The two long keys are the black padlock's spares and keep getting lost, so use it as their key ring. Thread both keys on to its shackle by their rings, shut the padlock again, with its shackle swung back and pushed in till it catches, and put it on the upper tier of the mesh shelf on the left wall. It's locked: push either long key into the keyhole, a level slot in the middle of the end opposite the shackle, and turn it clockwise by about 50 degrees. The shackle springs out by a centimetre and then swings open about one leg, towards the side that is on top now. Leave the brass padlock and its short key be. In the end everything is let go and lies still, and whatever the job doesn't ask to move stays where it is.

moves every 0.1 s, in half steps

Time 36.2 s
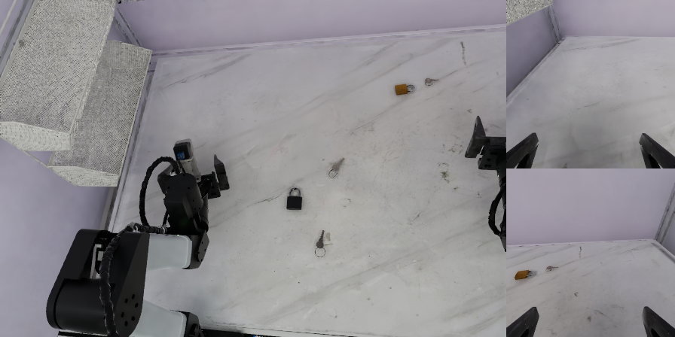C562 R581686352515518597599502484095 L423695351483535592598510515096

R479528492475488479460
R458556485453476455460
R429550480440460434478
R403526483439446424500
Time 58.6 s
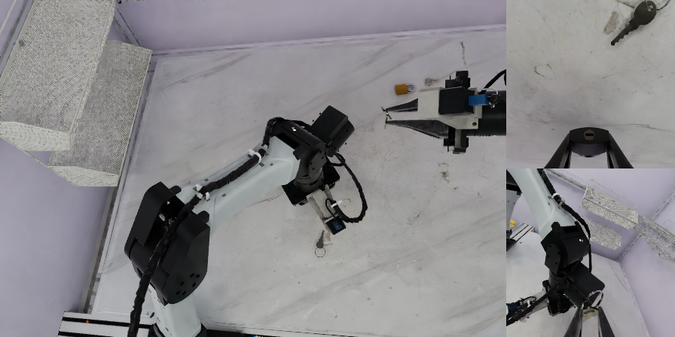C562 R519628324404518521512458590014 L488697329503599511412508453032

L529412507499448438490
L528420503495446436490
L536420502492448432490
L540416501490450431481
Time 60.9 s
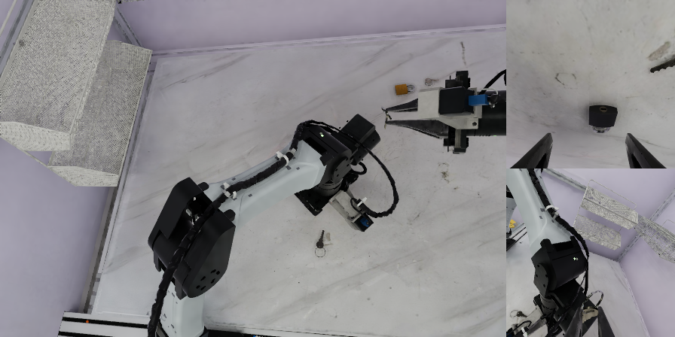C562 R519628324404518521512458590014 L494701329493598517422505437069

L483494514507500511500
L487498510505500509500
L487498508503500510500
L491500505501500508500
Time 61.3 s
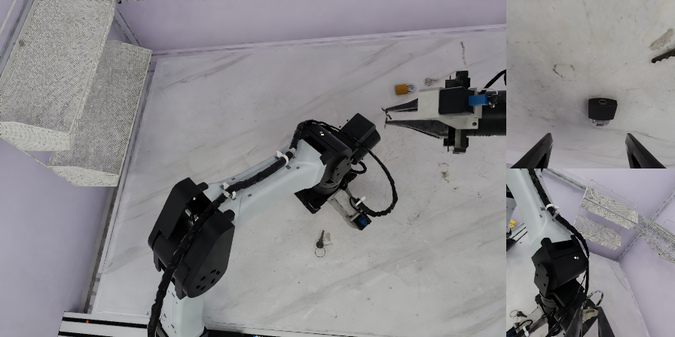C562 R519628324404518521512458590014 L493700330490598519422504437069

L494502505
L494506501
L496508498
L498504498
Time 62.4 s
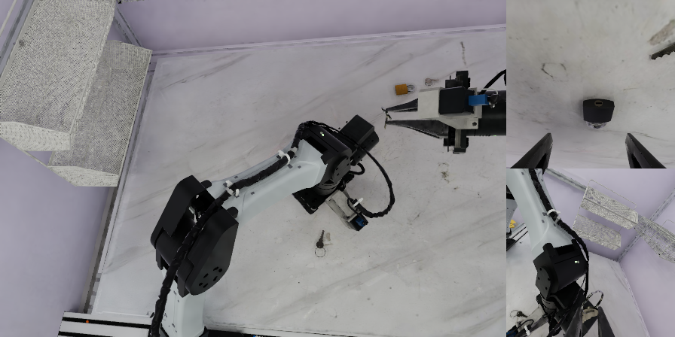C562 R519628324404518521512458590014 L491703330487597519422501438064

L497536494496500498478
L499532494498500498488
L499530494
L499524492
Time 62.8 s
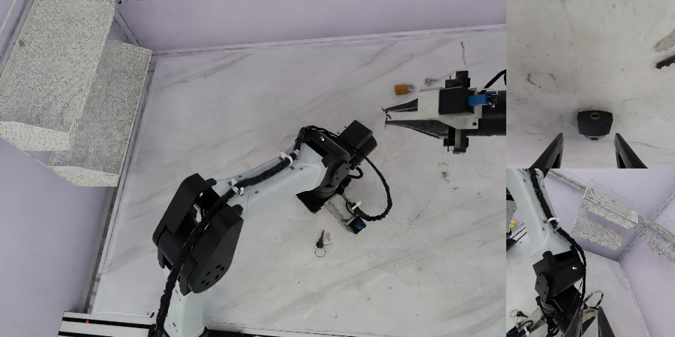C562 R519628324404518521512458590014 L490707330486597518422500438048

L499522492496500498500
L497522492
L497524490
L497520490
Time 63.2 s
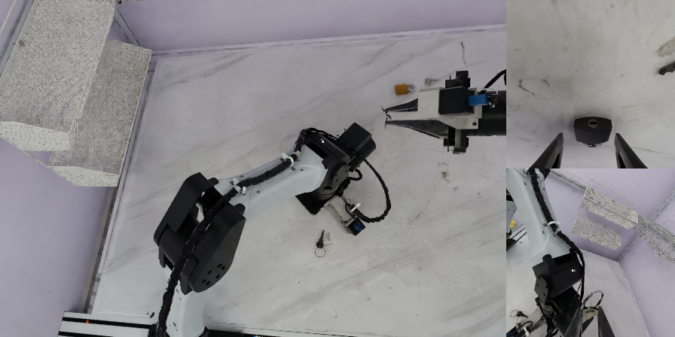C562 R519628324404518521512458590014 L489709330486597518422500438048

L499514492
L499512492
L499512492
L499508494
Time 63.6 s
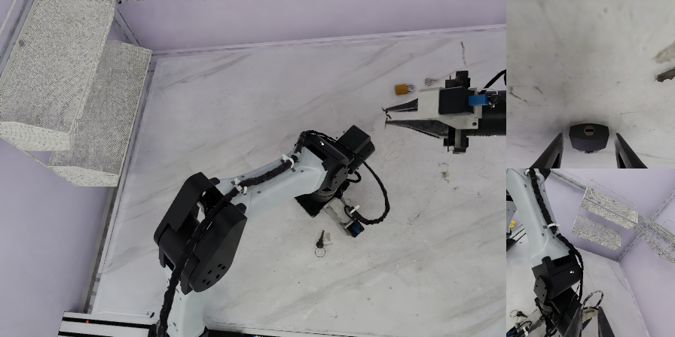C562 R519628324404518521512458590014 L489710329486598517422499438048

L502504496
hold
hold
hold
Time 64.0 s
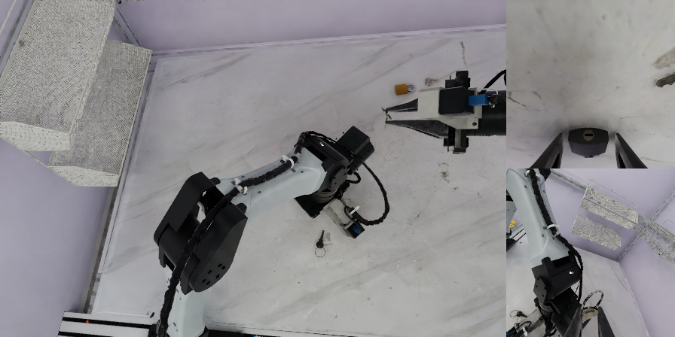C562 R519628324404518521512458590014 L489711329487598516422500438048

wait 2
L502500500500500502495
L502502500500500502495
L502502500500500502493
L502502500500500502495
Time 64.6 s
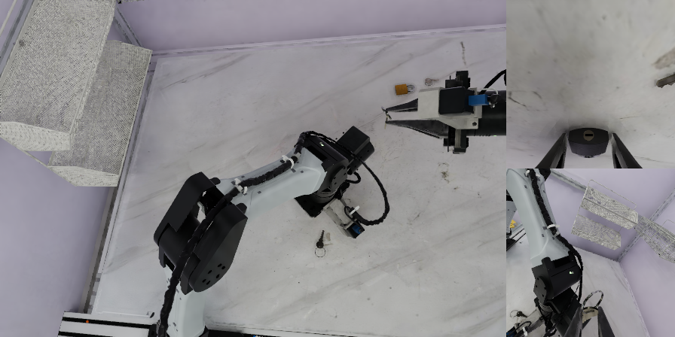C562 R519628324404518521512458590014 L489711329487598516422500438041

L502502500500500502460
L502502500500500502460
L502502500500500502469
L500502500500500502469
L500502502500500502469
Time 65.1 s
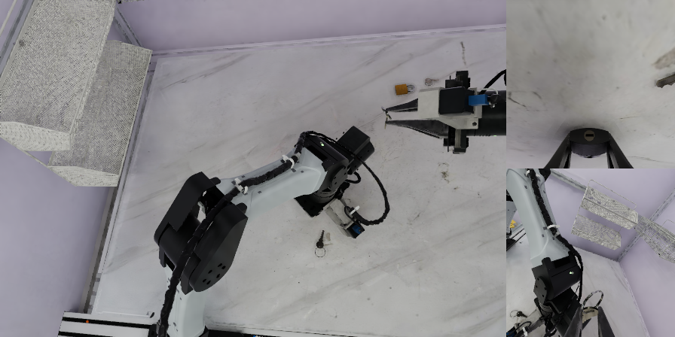C562 R519628324404518521512458590014 L489711329487598516422499438032

hold
hold
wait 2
L491482493496500502490
L484464484493500507490
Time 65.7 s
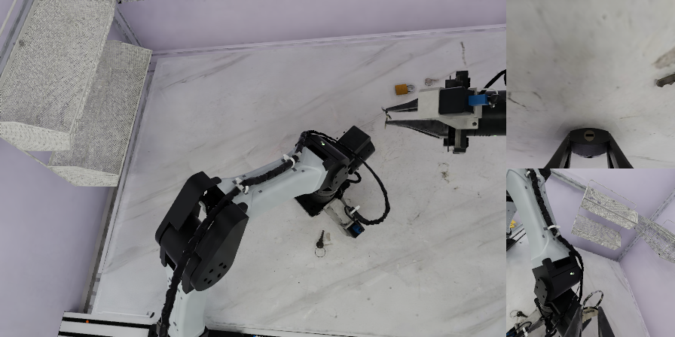C562 R519628324404518521512458590014 L489710328485598515422498438032

L494434485494496503490
L509406491497494494490
L526396497499484474490
L536396496499474458490
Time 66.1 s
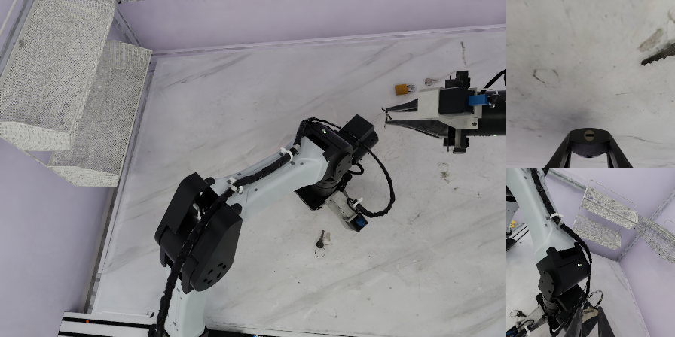C562 R519628324404518521512458590014 L491703329487598513424498435032

L531400490496464444490
L531398492496458432490
L530398495494454426490
L533404490489454425490
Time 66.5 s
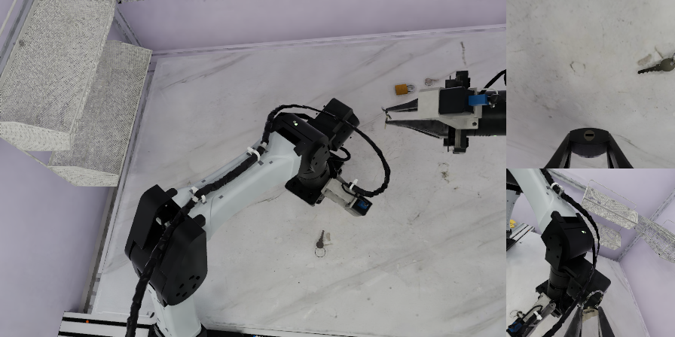C562 R519628324404518521512458590014 L493692327510599509440513421032

L541406489487458423490
L547402491487460419490
L547396491485464417490
L549386492484466413490
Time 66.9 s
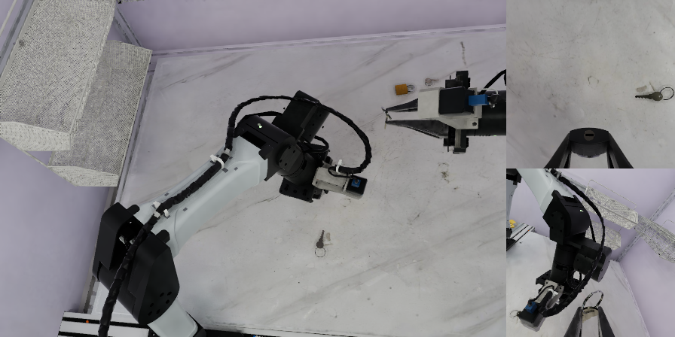C562 R519628324404518521512458590014 L495686326534594506461520410032

R500496504502502500490 L549380492482472411490
R501494510504504500490 L551376490480476410490
R485498506504504502490 L551368490480482410490
R468504500504504504490 L549362488479486408490
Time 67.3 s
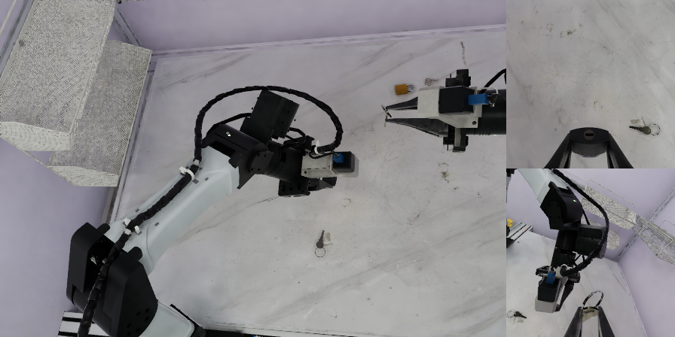C562 R519628325404517522513457589014 L499675325566575504487516402032

R455514495 L547354485477494408490
R448524486 L542346481477500406490
R450522482500502502490 L540346479480510412490
R451520479500500502490 L533348474482516415490
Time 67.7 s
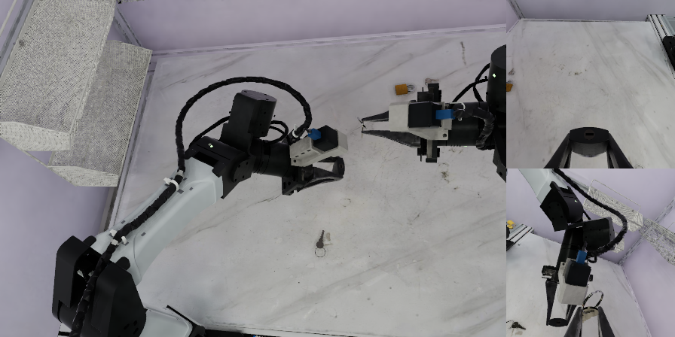C562 R510632322404517520511458590014 L504664324587549499498501400032

R470514483 L526368477488518431490
R486506487 L516388478494518444490
R499502494 L508404481503516459490
R501500494 L502422482511514471490
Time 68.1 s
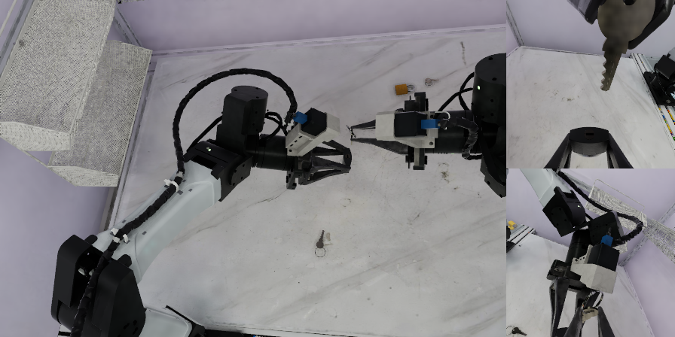C562 R507633321403517520511458590014 L507656323595530493495492400032

R501498492 L498436482513512476490
R501498492 L496444484514510480490
R501500490 L496446486514508482490
R499498492 L496452486515506486490
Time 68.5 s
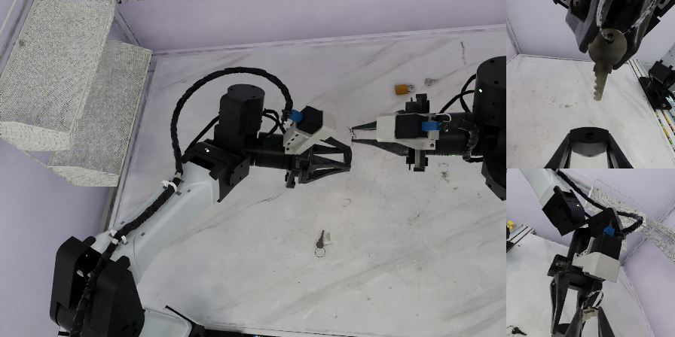C562 R507633321404516521512457590014 L507653322596525491492494401032

R497498494 L499460490513506488490
L499478494507504493490
hold
L500506504
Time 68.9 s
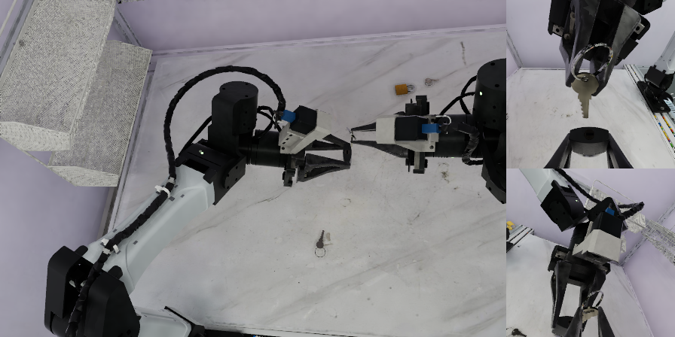C562 R507633320404516521513457589014 L507648321597521489489499401032

L500508504
L500508504
L500508504
L500508504
L500508504
L500508502
L500508502
L500508502
R498506498496496498490 L500508502
R496510496496492498490 L500506502
R493512495494492497490 L500506502
R490512497494490497490 L500506502
R488514501494490497490 L500504502
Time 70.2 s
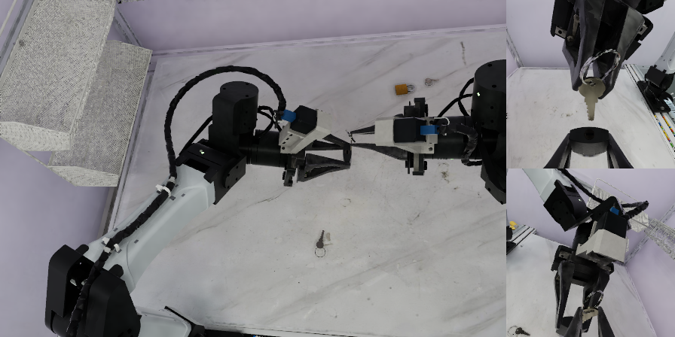C562 R507634320403517520511459590014 L507648321597521489489499401032

R488510503496492498490
R492504503498494498490
R494498503
R496496502
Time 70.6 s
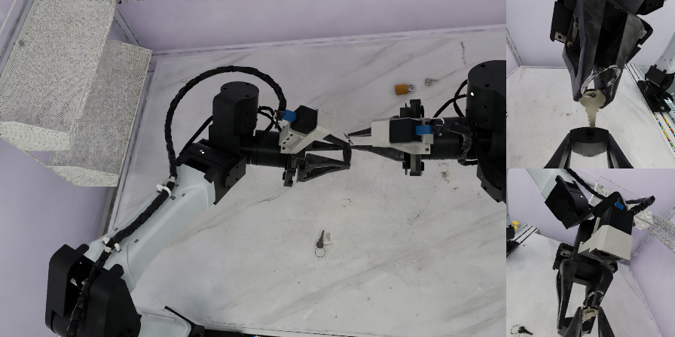C562 R506636320403518519510460591014 L507649321597521490490498401032

R496496502
R496494502
R496496502
hold
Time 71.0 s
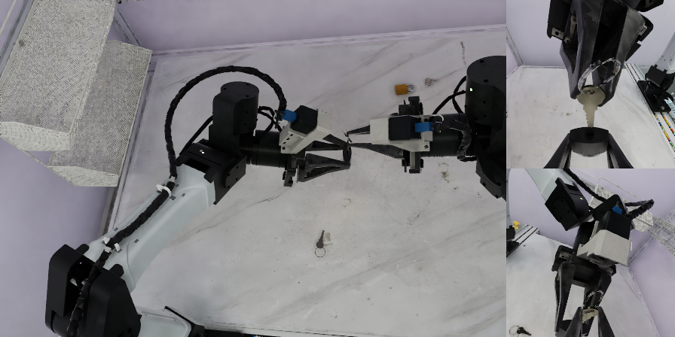C562 R506635320403518518509459591014 L507649321597522490490498401032

hold
hold
hold
hold
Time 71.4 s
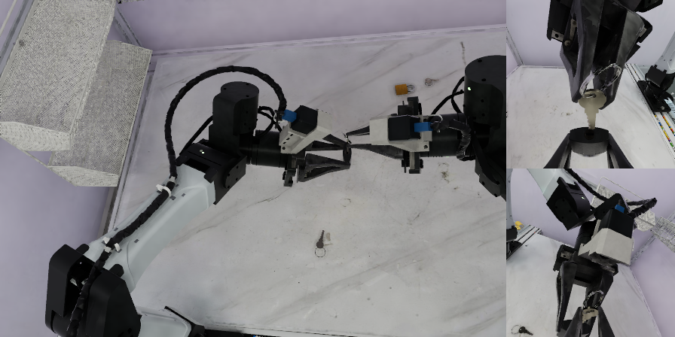C562 R505635320403519516508460591014 L507649321597522490490498401032

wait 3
R500502502
R500502502502500502490
R500506504
R500510504
R500512502
R502512500
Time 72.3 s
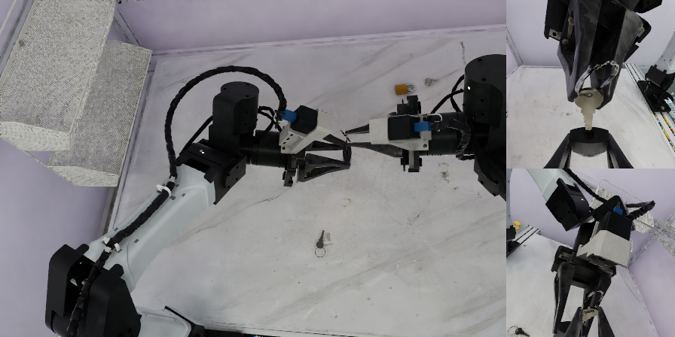C562 R505635320403518516508459591014 L507649321597522490490498401032

R502514500
R502516500
R502516500
R502516500
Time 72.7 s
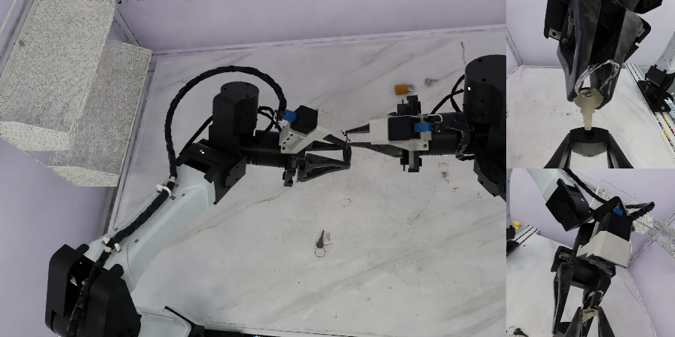C562 R505635320403517516508458590014 L507649321597522490490498401032

R502514500
R502510500
R502504500
hold
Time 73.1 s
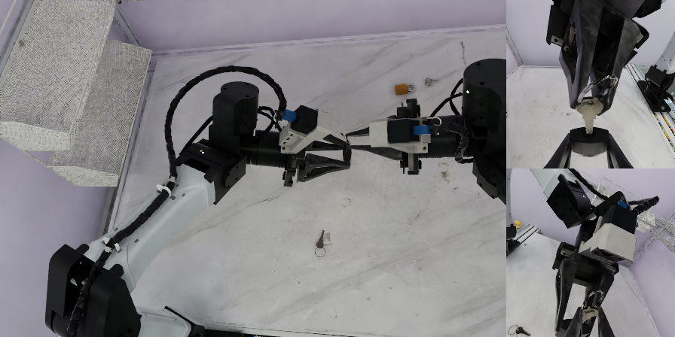C562 R505637320403518516508459591014 L507649321597522490490498401032

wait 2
R500502500
R500504500
R500506502
R500508502
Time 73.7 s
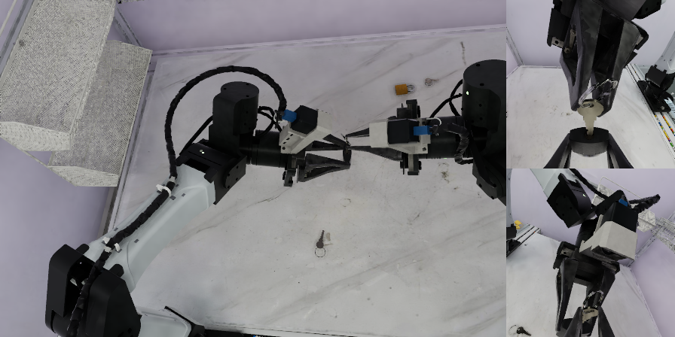C562 R505637320403518516508459591014 L507649321597522490490498401032

R500512502
R500518500
R500514502
R500514502
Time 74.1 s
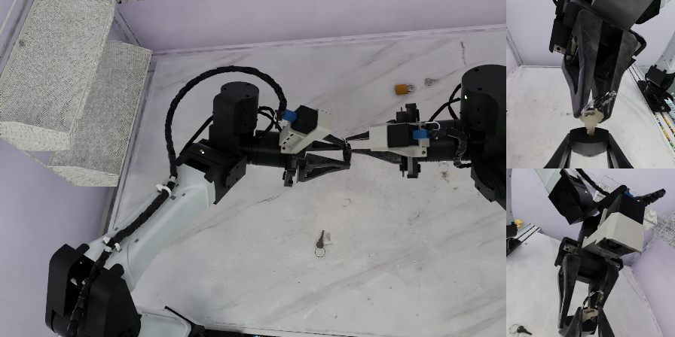C562 R505639320403518516508459591014 L507649321597522490490498401032

R500516502
R500520500
R500516500
R500512500
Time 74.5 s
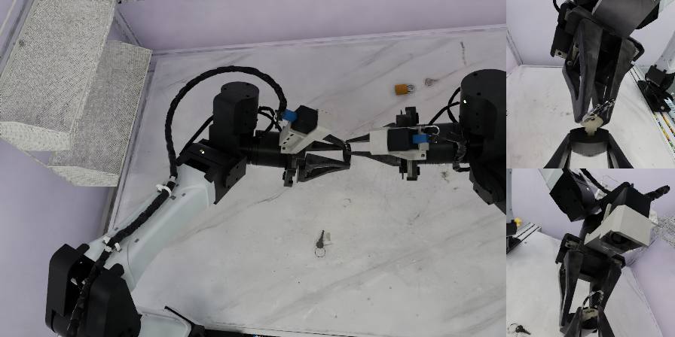C562 R505641320403517516508458591014 L507649321597522490490498401032

R500508502
R500508502
R500508502
R500508500
R500506500
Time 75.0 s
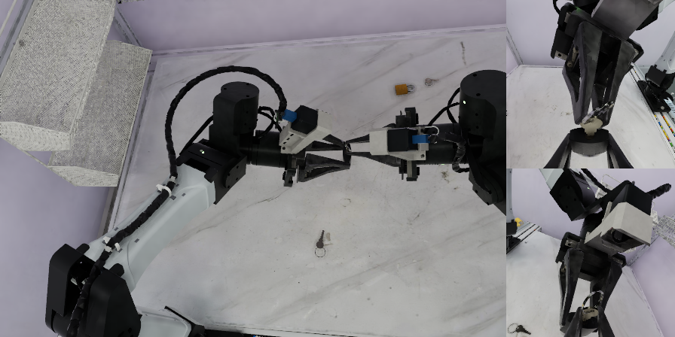C562 R505642320403517516507458591014 L507649321597522490490498401032

R500504500
R500504502
R500504502
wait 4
R504500514498524498490 L500494514502478500490
R507498525498546498490 L501492528502456498490
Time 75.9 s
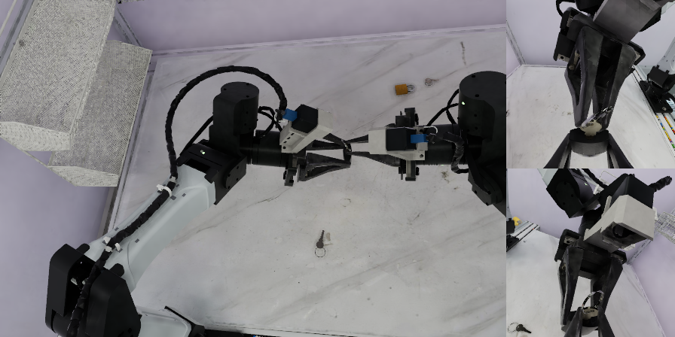C562 R505643321403518517509459591014 L507649322597522491491498400032

R511496523498556498490 L497494525502444498490
R514482519502558500490 L492484521504440496490
R516474518506560501490 L491476523507438495490
R518478520506560503490 L489480525506438495490
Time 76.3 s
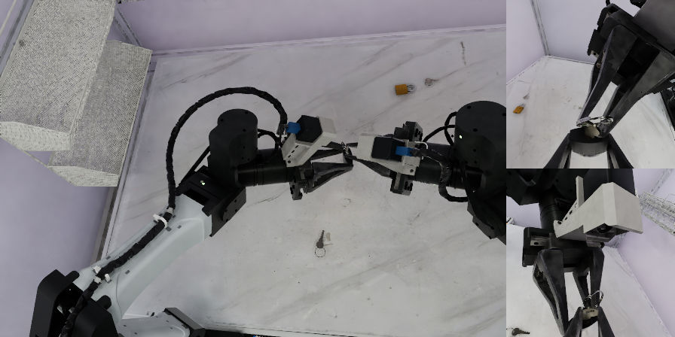C562 R505645321411522541531462587014 L507651322596524516518496402032

R509482509506552503490 L491484513506448495490
R502482498506542503490 L494486501506456495490
R502480500508530503490 L494482503507470495490
R504478504508518503490 L497478506509480495490
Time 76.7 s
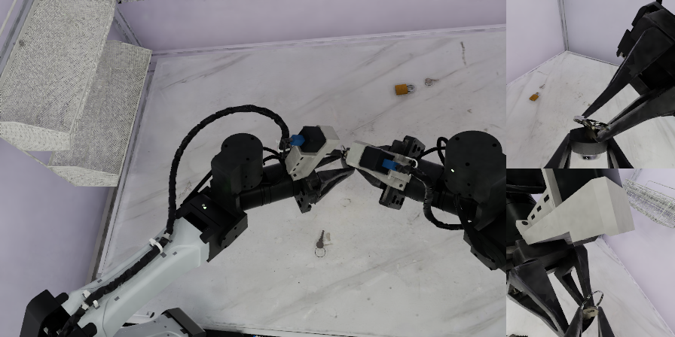C562 R505646320420523556545462581014 L507652321591526532535496406032

R505476507508512503490 L497478510509488493490
R504478504508508503490 L497478508509492493490
R502478502508506503490 L497478506509494493490
R502478502508504503490 L497478506509494493490
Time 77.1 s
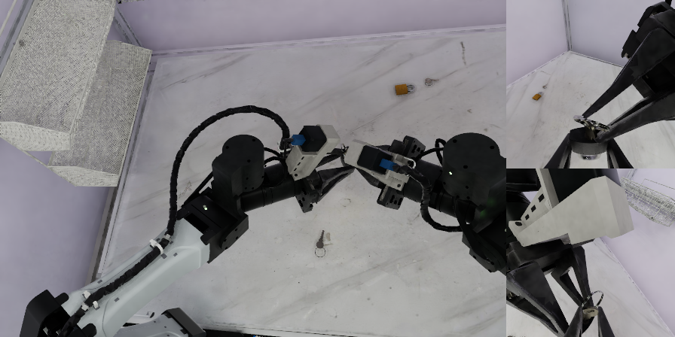C562 R505646320422523558547461579014 L507652321590526534536496407032

R502478500508502503490 L496478504507494495490
R502480500506502503490 L496482502507496495490
R502484500506500503490 L498486502506498497490
R502492500 L498494502
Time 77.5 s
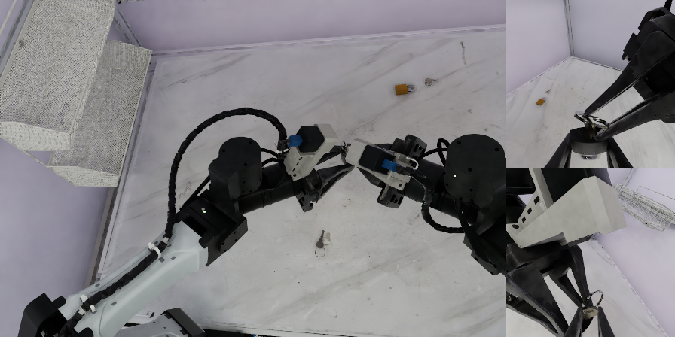C562 R505643320422520559548460578014 L507649321590522536538499407032

hold
hold
hold
R495504489500476498490 L504504485498524500490
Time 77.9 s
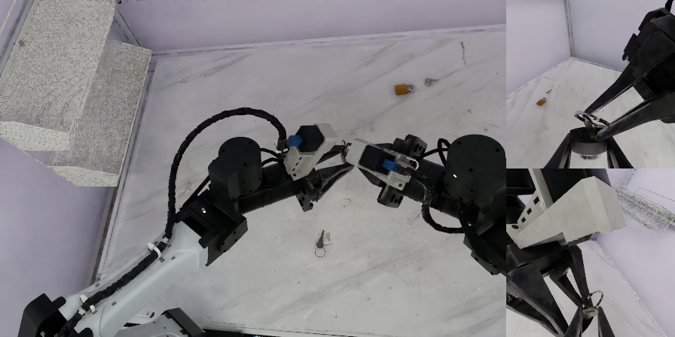C562 R505642320421519559548459578014 L507649321591522536537499407032

R487504475500454498490 L507506471498546502490
R489506475498442498490 L505508473498556502490
R492506483498442498490 L504508481496558502490
R492504485496444498490 L500508484496558502490
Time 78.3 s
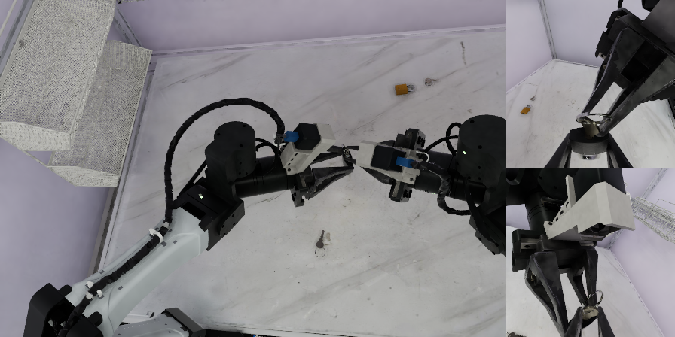C562 R505643319411518541531458586014 L507649320596521517518499402032

R494502483496444500490 L498508482496558502490
R495500491496448500490 L497504490496552502490
R498500500494452501490 L498504498494546501490
R498500500494468501490 L498506498492532501490
